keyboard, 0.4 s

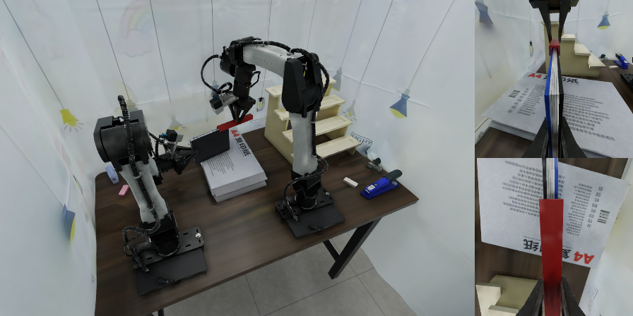R -4 485 728, -13 98 -12, -56 3 83, 18. L -156 551 622, 82 7 57, 57 -1 -82, 12. Camera 678, -1 68 73, 100 1 0

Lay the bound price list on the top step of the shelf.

R> a36 f1 s24 x18 L> x12
